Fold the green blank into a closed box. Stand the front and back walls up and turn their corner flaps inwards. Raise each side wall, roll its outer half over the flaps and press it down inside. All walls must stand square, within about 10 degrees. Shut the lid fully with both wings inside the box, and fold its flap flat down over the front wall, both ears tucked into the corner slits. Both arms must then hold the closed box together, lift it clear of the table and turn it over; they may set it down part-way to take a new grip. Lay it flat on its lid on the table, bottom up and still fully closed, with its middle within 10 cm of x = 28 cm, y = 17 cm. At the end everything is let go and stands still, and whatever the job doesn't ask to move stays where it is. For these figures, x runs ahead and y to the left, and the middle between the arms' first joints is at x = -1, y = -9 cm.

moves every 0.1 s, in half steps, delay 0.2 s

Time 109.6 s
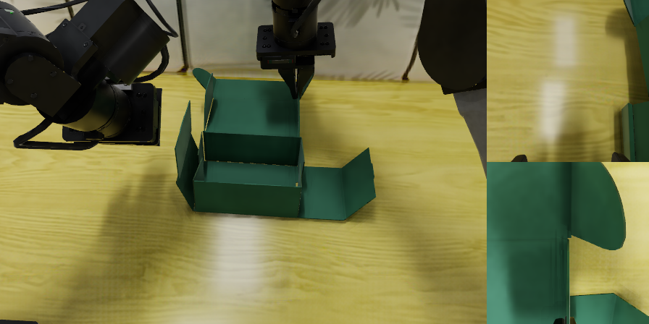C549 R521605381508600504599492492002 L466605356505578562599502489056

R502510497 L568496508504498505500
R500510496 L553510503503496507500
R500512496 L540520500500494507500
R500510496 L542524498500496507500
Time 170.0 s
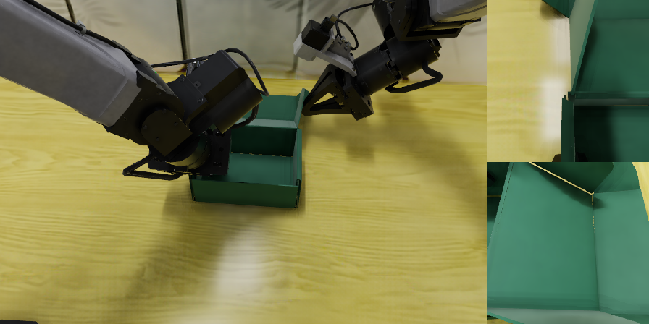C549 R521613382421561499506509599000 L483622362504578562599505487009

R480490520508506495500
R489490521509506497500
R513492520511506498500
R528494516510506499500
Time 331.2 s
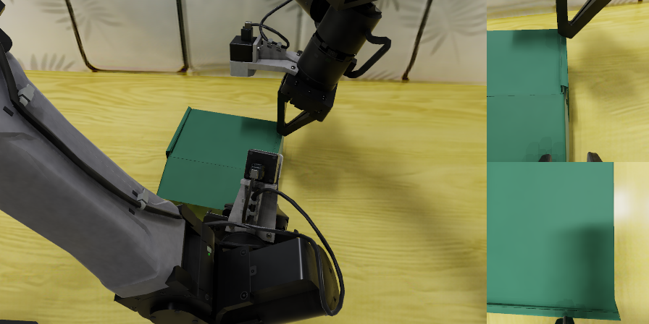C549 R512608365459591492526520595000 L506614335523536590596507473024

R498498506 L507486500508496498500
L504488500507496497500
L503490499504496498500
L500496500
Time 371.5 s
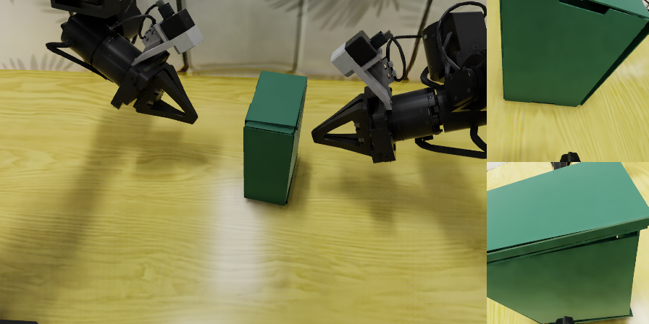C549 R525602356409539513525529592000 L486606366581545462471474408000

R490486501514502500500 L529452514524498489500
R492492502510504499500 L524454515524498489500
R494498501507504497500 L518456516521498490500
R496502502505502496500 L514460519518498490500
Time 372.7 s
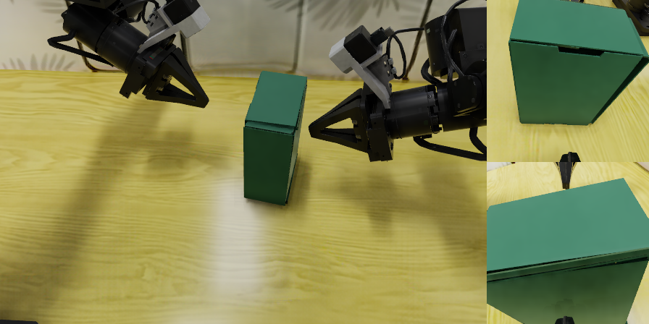C549 R523599356409538517526521594000 L490600367584544468471486405000

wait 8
R494500501 L500502500
R488498504499496502500 L499502497500498500500
R486498507499494502500 L498502496500496500500
R484500514500494500500 L497502493500494500500
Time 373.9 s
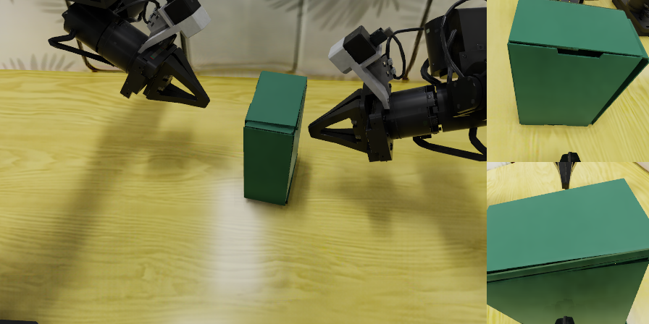C549 R522599356409538516525521594000 L490600367584544468471487405000

R482496517 L496500488499494502500
R479496518 L496494488500494500500
R475494520 L497486493506496499500
R473492523 L499486494506496499500
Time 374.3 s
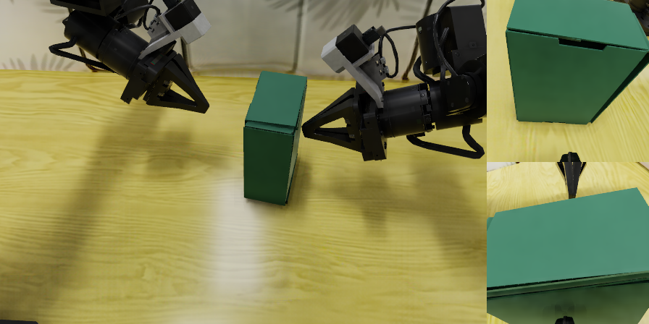C549 R520598355408537514522520595000 L489602366584544469473484405000

R468490527 L499488494
R469490530 L497490493
R468492532 L497490493
R469494533 L498490496
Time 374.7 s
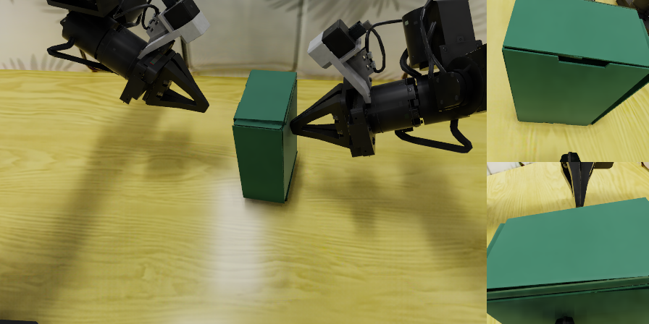C549 R515597356408537512521520596000 L489601366584544470474485405000

R476496530 L499494497
R479498529
R482500529
R481500530
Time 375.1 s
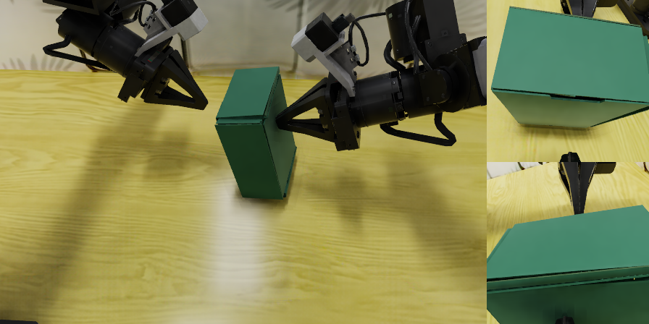C549 R511596357408538512522521595000 L489600366585544471475486404000

R481500530
R481498530
R482498529
R483500527
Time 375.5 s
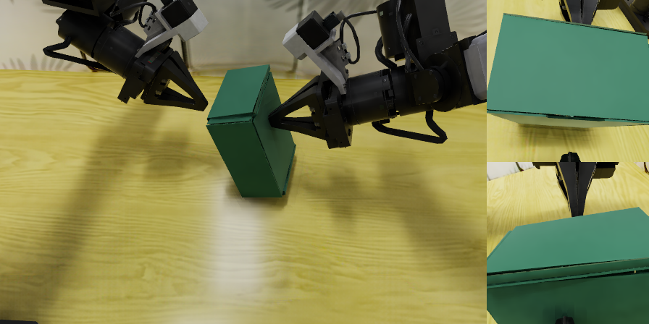C549 R509596357408538512522521595000 L489600366585544471475486404000

R488502526
R491502525
R494500525
R494500525
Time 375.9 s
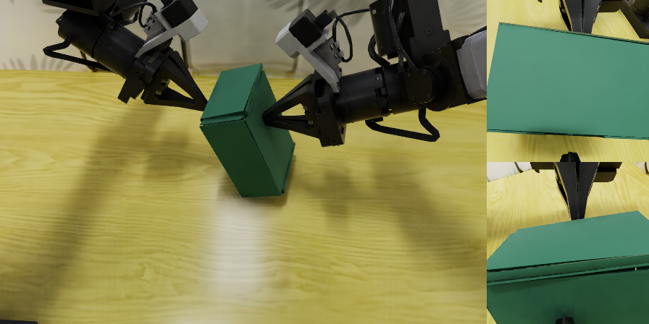C549 R508595358408538513522522595000 L489600366585544471475486404000

R494500525
R494500525
R495500518
R498500511
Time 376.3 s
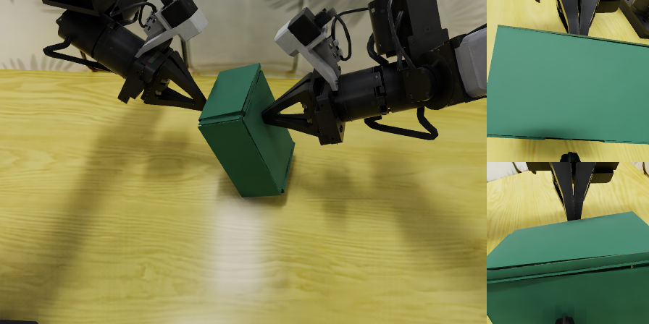C549 R507595360408538513523521595000 L489600366585544471475486404000

R500500504
hold
hold
hold
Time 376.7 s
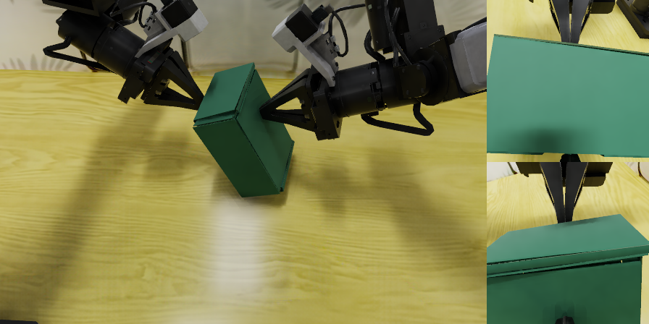C549 R507595361409538514523521595000 L489600366585544471475486404000

R517494496498500499500 L493504503
R534486491498500496500 L488508504
R542494487496498495500 L477514506
R546498484495496497500 L466522509
R542500479496494500500 L453534510498500503500
R538500474494492501500 L446546510496500507500
R534500472493492500500 L447560509492502509500
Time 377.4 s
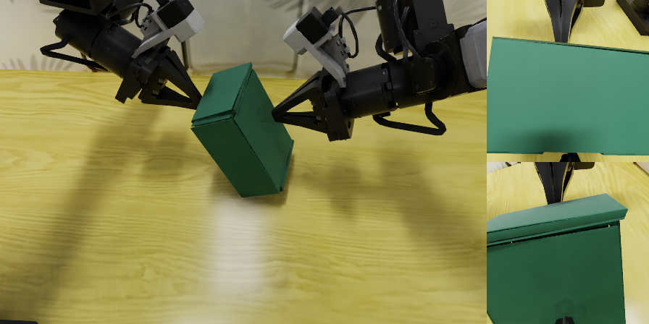C549 R513598361410542514526523594000 L486600367585545473474491404000

R534502469493492500500 L449568505491504511500
R535504468492492502500 L451568506492504512500
R536504471492492502500 L452564507496504514500
R526508471491492503500 L456564510497504515500
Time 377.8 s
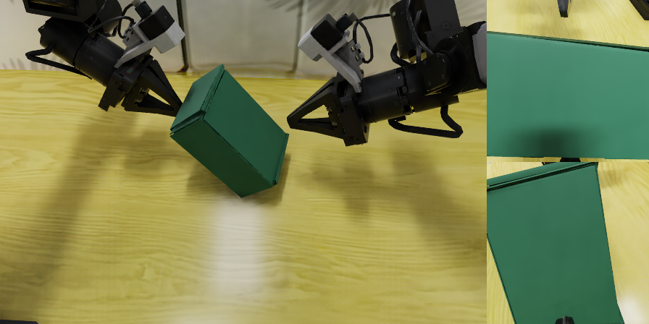C549 R517600361411544513526525593000 L480607368584547472474489404000

R513512473489490502500 L460568507496504517500
R502516475489490502500 L462570507496504517500
R500522478486492503500 L467570507496504517500
R499524480486492503500 L471566508498504518500
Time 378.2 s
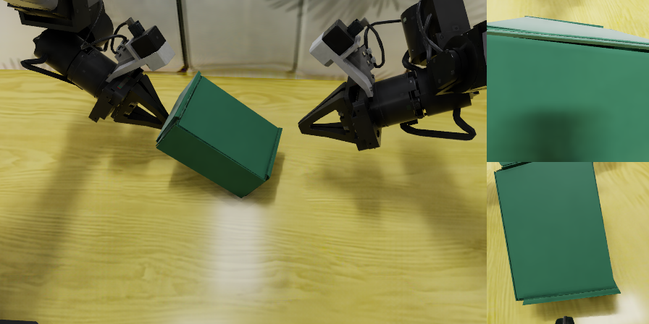C549 R520602360412545511525526593000 L475614369580552472474489404000

R499522480486494503500 L473562509500504519500
R497520482486494503500 L476556511503504521500
R497518482486494503500 L479552510502504523500
R496520483487494501500 L483546508502502523500
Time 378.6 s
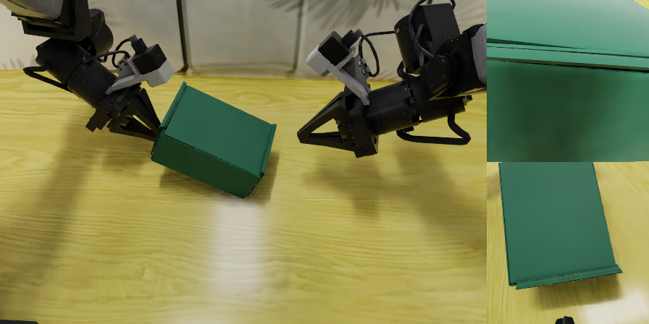C549 R520607360412547508525531592000 L472621369575560471473488405000

R496522483487494501500 L484540506499502523500
R495522482487494501500 L485534505499502523500
R495524482487494501500 L489528502498502525500
R492518483489492502500 L487522506499502521500
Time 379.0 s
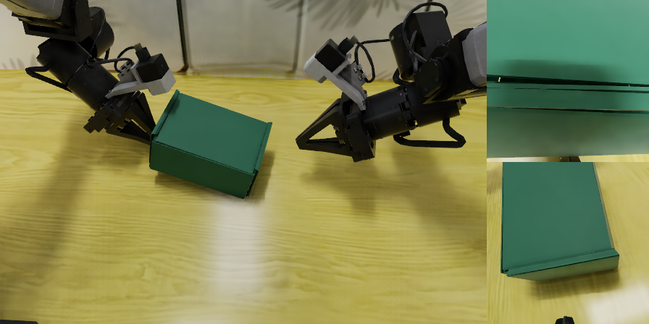C549 R520610360413548506525534590000 L470624370568567472472488405000

R488512485492494502500 L486516507500502519500
R485506486493494503500 L484512511500500514500
R485506486493494503500 L482508512500500514500
R488508490493496503500 L482506512500500514500
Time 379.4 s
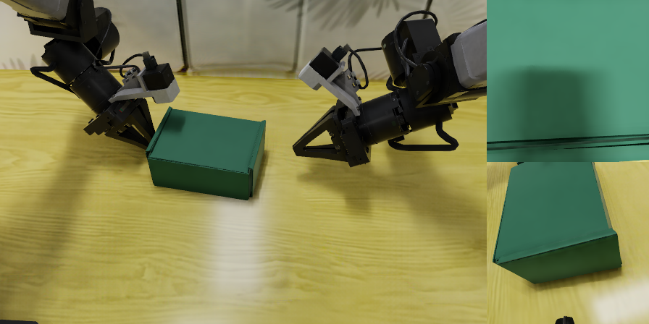C549 R518613360413549504524536590000 L468626370563572471472487405000

R487508491492498502500 L482502512500500514500
R487506491492498502500 L479494510490498505500
R485508493493498500500 L476484508482496495500
R487510494493498500500 L473480504473496490500
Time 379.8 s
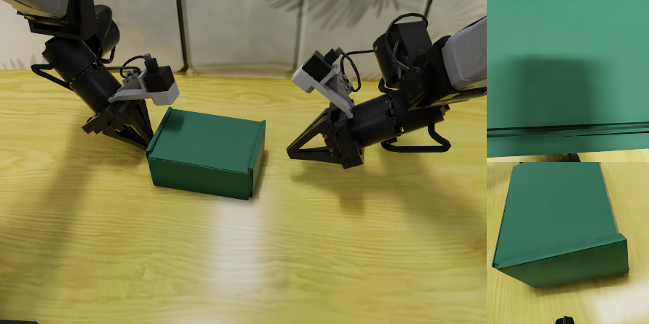C549 R516614360413549502523537590000 L467627371560575472472488405000

R490510494493498500500 L471486493465494484500
R493508493493498500500 L478496483465496484500
R494508494493500500500 L486494477464496482500
R493508493494500498500 L491488480465496480500
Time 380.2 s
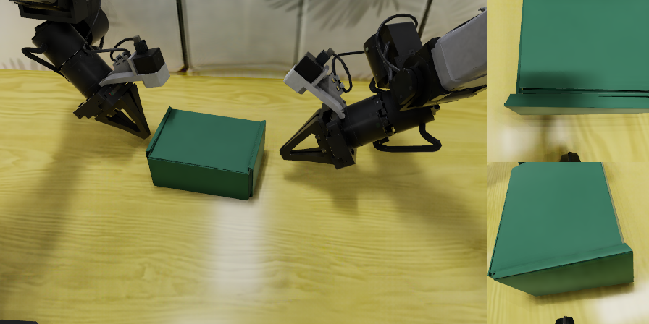C549 R514615360413549501522538590000 L463623374565570469474482405000

R494510491494498498500 L494488484468494479500
R493510493494498498500 L490486486466492478500
R493510493493498500500 L488486485463490476500
R494510491493500500500 L491486487465492477500
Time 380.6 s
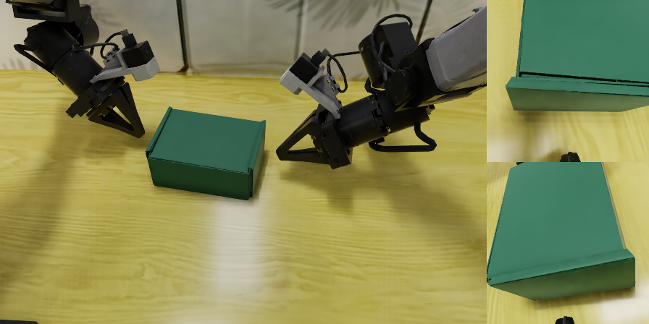C549 R513615361413549501522538590000 L462621374570562465474476406000

R497508491493500500500 L494490487471494482500
R499506490 L498492484477496488500
R499506490 L500494486479496491500
R500506488 L498498489483496494500
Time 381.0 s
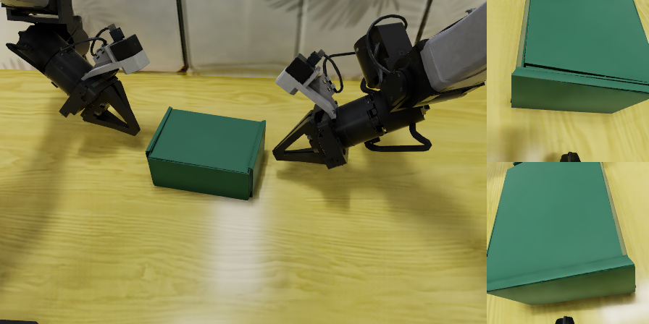C549 R512616361413549501523539589000 L461620373575555462474472408000

R500506488494498498500 L497500491483496494500
R502506489 L497500491483496494500
R502506489 L498502492484498495500
R502504489 L498500492488498497500
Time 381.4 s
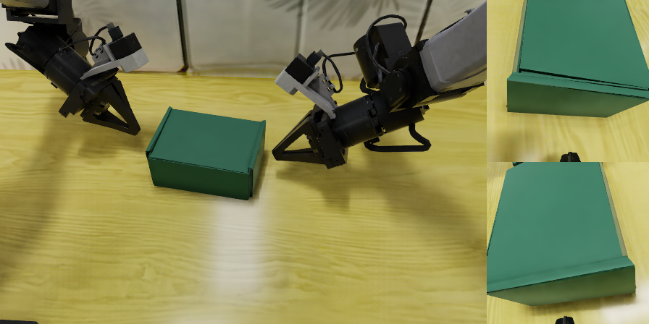C549 R512616361413549500523539589000 L461620373576553462474470408000

R501502491 L499496494493500500500
R502502494 L499496497
R500500496
hold
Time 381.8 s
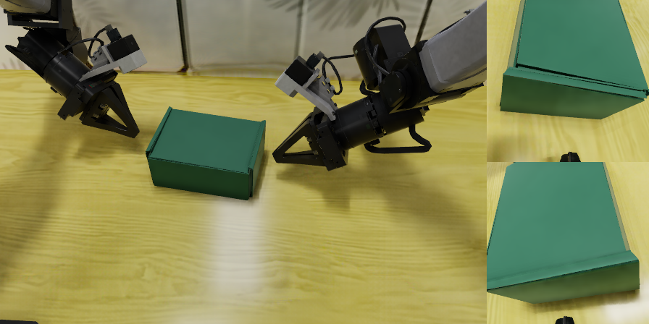C549 R512616360413550499523541588000 L461620372577550459474466410000

hold
hold
hold
R493504500495498504500 L512508493493498503500
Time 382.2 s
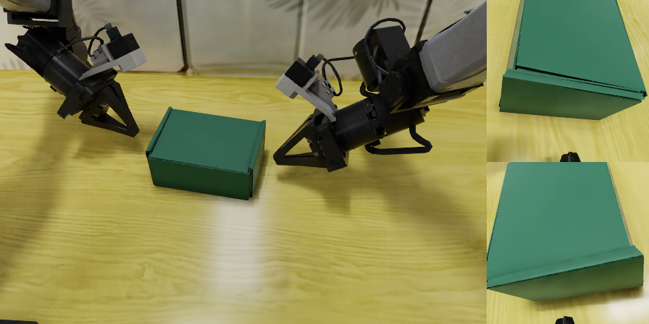C549 R512617360413550499523542588000 L461620372577550459474466410000

R487510501488498504500 L523514486488498504500
R487510501488498504500 L523514486488498504500
R486508496485498505500 L529518485486496503500
R487504494484498506500 L531520482486496503500
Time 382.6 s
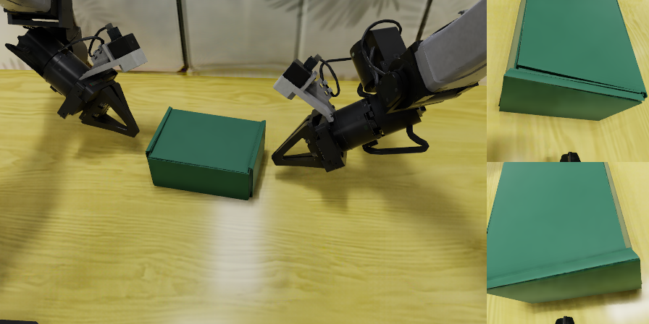C549 R511619361413550497522544587000 L462620371576549458476462411000

R486504496483498508500 L531522482486496503500
R487502494484498506500 L527522484488498504500
R485498493487500506500 L526520488492498502500
R482496495490500505500 L524516492
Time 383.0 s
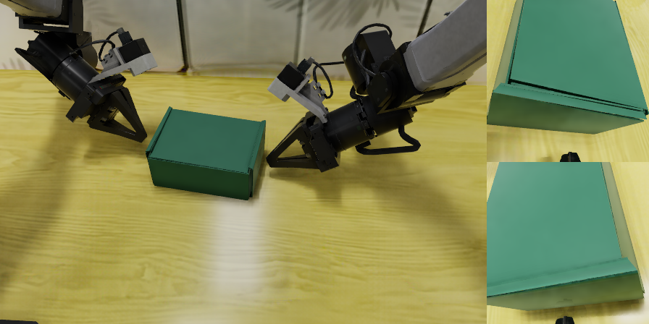C549 R510620361413549494520547586000 L465621370576548456477457413000

R483496496492500505500 L523514494
R487496499492502505500 L519514493
R491494499493502503500 L516514494
R492494502495502504500 L516514494
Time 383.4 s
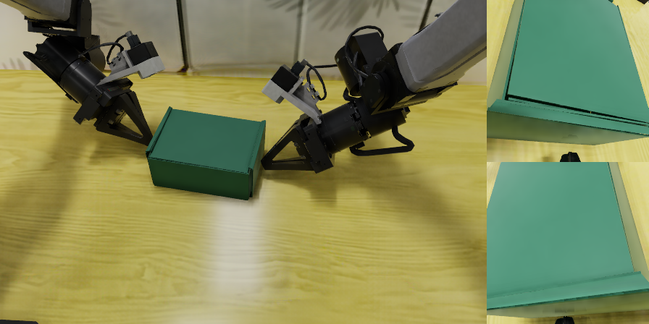C549 R508621360413548492520550584000 L467622369576547455478454414000

R491494503 L516512494
R491494503 L516512494
R489496502 L516512494
R491496503 L513510494
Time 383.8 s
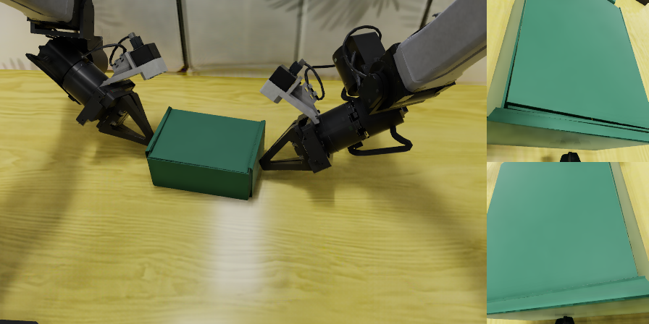C549 R507620360413548491520551584000 L468622369576547455478454414000

R492496505 L512510496
R494496506 L510510495
R494494506 L510510495
R494494506 L509506497
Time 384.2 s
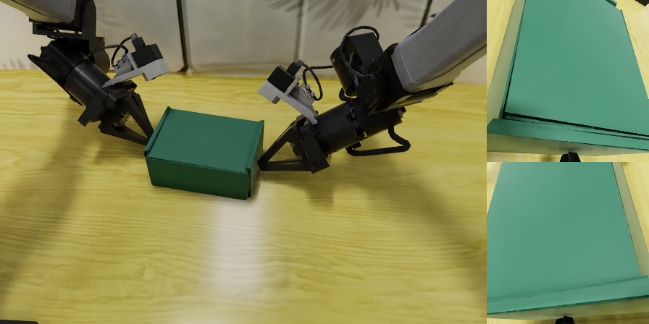C549 R507621360413548491520551584000 L469623368576547455478454414000

R494494506 L507502500
R494494506 L507500500
R494494506 L507498500
R494494506 L507496500
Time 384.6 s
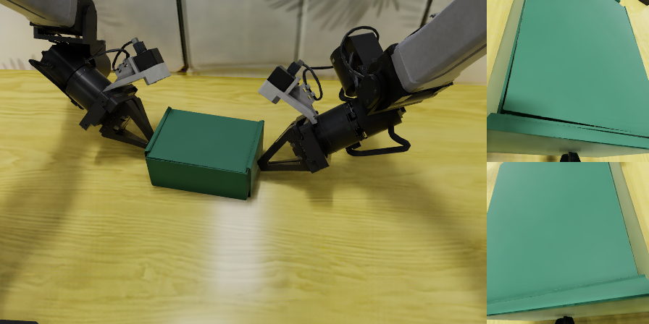C549 R507621360413548491521553582000 L469624368576547456479453414000

R496494507504500505500 L507496500
R497494505505498503500 L507494500
R495494504505498503500 L507494500
R496494507505498503500 L506494502
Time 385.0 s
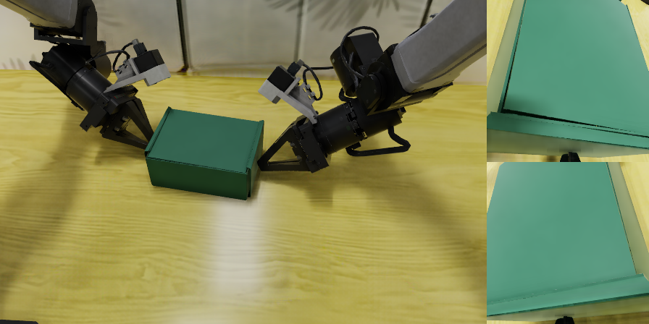C549 R507621360413548491521554582000 L469624368576547456479453414000

R497494505505498503500 L506494502
R497494505505498503500 L506494502
R494494506505498503500 L507494500
R494494506505498503500 L507496500
R491494506505498503500 L510496499
R491494506505498503500 L510494499
R491486506505500503500 L510488499
R492478505505498503500 L510480499
R492472505505498503500 L510472499
R492464505506498502500 L511464498
R492448505513498501500 L510448495509500497500
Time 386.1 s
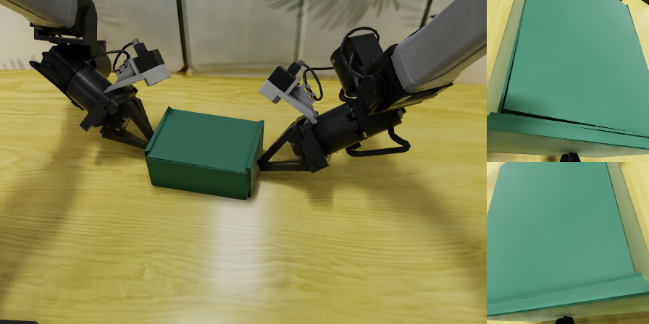C549 R507621360412547491521554582000 L469624368576548456479454414000

R492432505522496500500 L510434495514498493500
R492418505527496498500 L510424495520496491500
R493410503532494499500 L511424498521496490500
R493416500540492497500 L511434498526494488500
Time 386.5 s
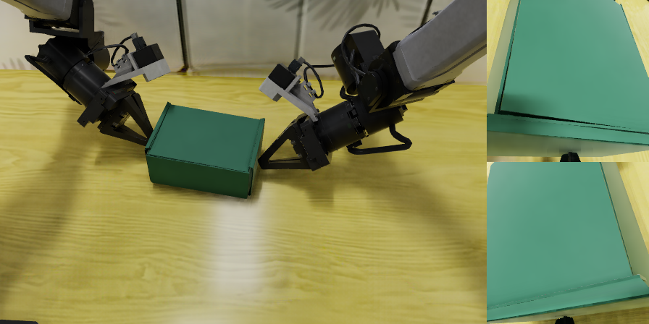C549 R507616361413549493522551583000 L469617367576551460479461410000

R492426497547490494500 L511442498532494487500
R492430495550488492500 L513444499536494485500
R493436488550486492500 L515442507541494484500
R494454484550486492500 L516454513544494483500
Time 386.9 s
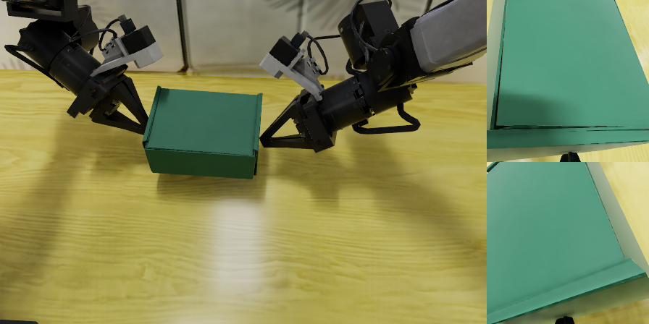C549 R507607363415552502522533592000 L469610365577555469479475405000

R494472480549488491500 L516466515547496483500
R494486480550488489500 L516474520548496481500
R493486486553488491500 L514476526551496480500
R491482492555490492500 L514472530553496480500
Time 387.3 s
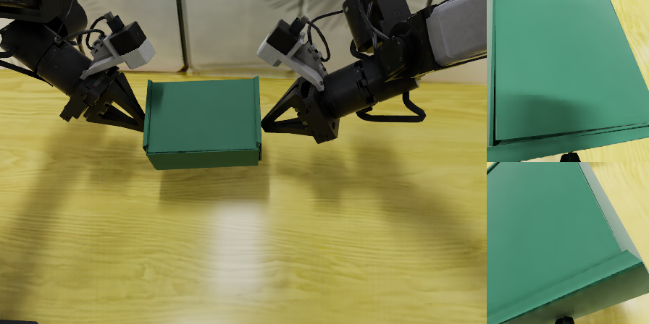C549 R507604362417555509521516597000 L469608363579558479480491402000

R492476495558490495500 L514468533556496479500
R492472497558490495500 L513466535558498480500
R491470499560490496500 L513466535558498480500
R492470502561490494500 L512464536558498480500
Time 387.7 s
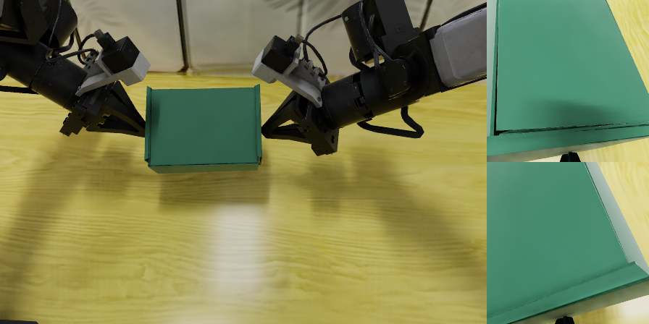C549 R507605361419556517518495598000 L469608362581558491481511402000

R491470499561490494500 L512464536560498481500
R490468501560490496500 L512462536561498482500
R490466501560492496500 L511460538561500482500
R490464501562492497500 L512458541563500483500
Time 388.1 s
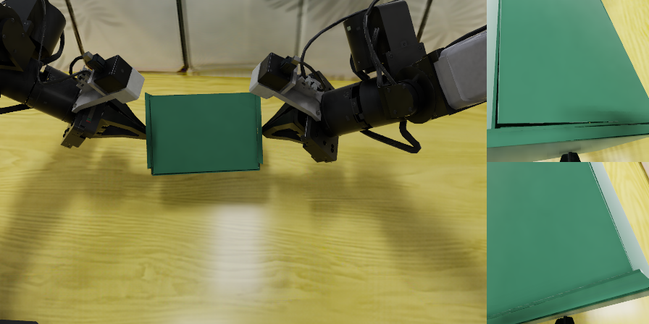C549 R507606361421555527514473595000 L469609361583555504483532407000

R490460501562490497500 L511456543565498485500
R490458501563490498500 L510456540566498486500
R487456501562490500500 L509452541568498487500
R488456500562490500500 L508450543567496488500
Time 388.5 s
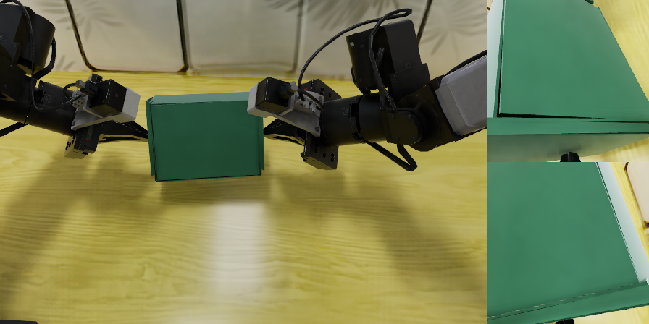C549 R508606361423551538510451586000 L470609360586549516486553417000

R487456501562490500500 L507450545569496489500
R487458499562490500500 L505448544569496489500
R486464496560490498500 L504446545571496489500
R487476494544492498500 L504444545559496490500
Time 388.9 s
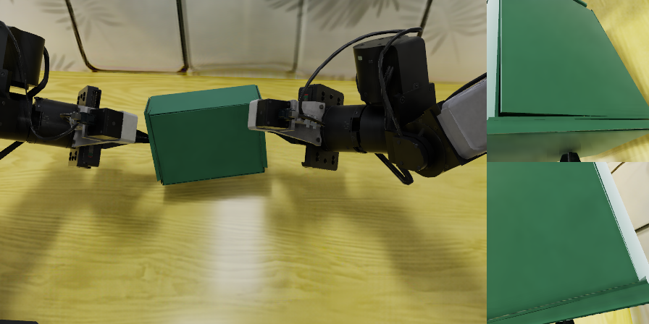C549 R508604362423542547508433574000 L470609360587543525487568428000

R489482491530492498500 L504446545546496491500
R490486486518494497500 L505450544536496492500
R489496481510492499500 L505458537528498494500
R489502476506492499500 L504464531523498494500
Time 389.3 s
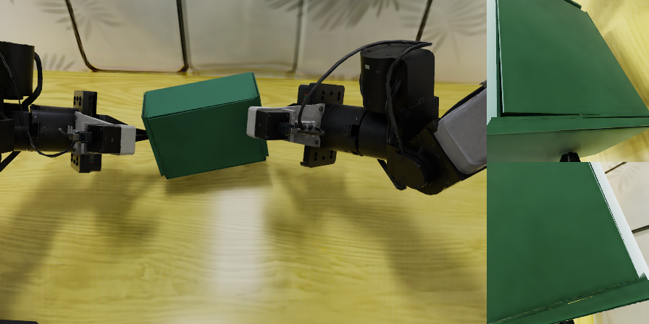C549 R508601364423534554507420560000 L470606361587537532489579439000

R488506474502490497500 L503466528520498494500
R488508474499490497500 L503468525519500496500
R487508475499490497500 L504470524517500496500
R487508475499490497500 L504472524517500496500
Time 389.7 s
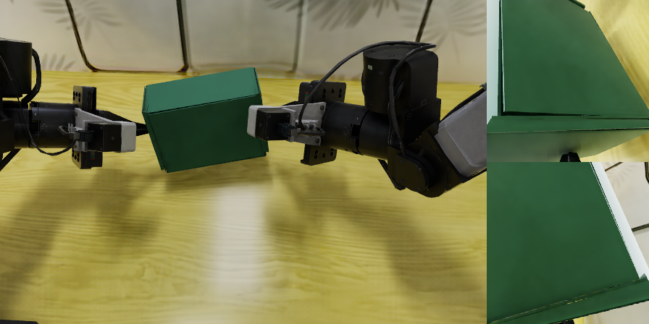C549 R508600363423533555507419558000 L470606362587536534490580441000

R487508475498490499500 L504472524517500496500
R486506477498492499500 L504472524517500496500
R488504478498492499500 L503472521517500496500
R487504480498492499500 L503472521517500496500
R487502480498492499500 L504472519515500495500
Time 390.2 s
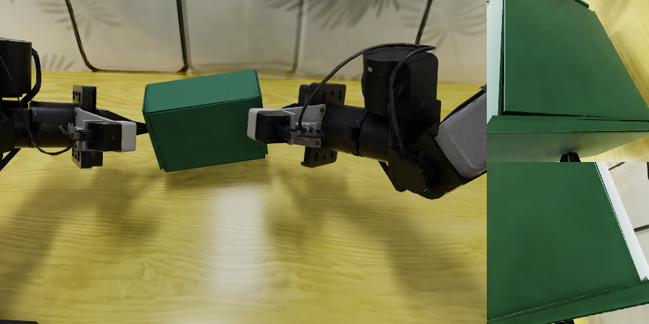C549 R508601363423533555506419558000 L470605362587536534490580441000

R487502480498492499500 L504472519515500495500
R487502480498490499500 L504472519515502495500
R487502480497490501500 L505474518515502495500
R487502480497490501500 L505474518515502495500
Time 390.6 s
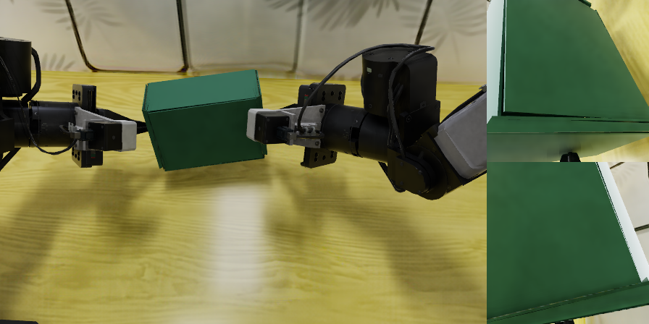C549 R508601363423533555506419558000 L470605363587535535490581442000

R487502480497490501500 L505474518514502497500
R487502480497490501500 L504474517514502497500
R487502480497490501500 L504474517514502497500
R487502480497490501500 L504474517514502497500
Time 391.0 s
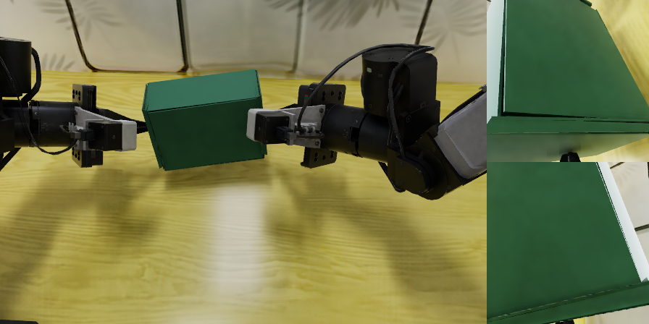C549 R508601363423533555506419558000 L470605363587535535490581442000

R487502480497490501500 L504474517514502497500
R487502480497490501500 L504474517514502497500
R487502480497490501500 L504474517514502497500
R487512480500490500500 L504484517515502495500
R487522480500490500500 L504494517515500495500
R489530481500488500500 L505502515515500495500
R486532481502488501500 L504504512517500496500
R485524483503488502500 L504504512517498496500
R485518486505486503500 L504506512517498496500
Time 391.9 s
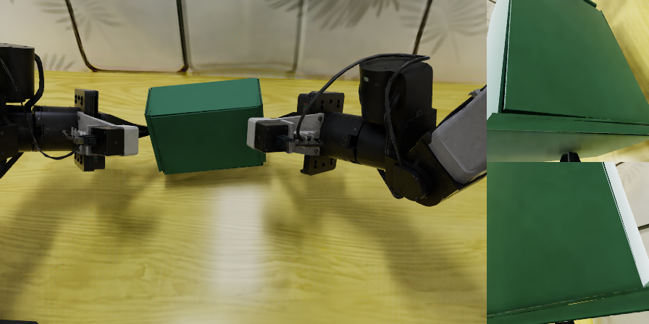C549 R508607362424536554504420560000 L470609363587535536491582443000

R484506487508486505500 L502506511515498495500
R485496490510486506500 L502502511514498497500
R485490490509488508500 L503498509514498497500
R487488491511488509500 L503496509514498497500
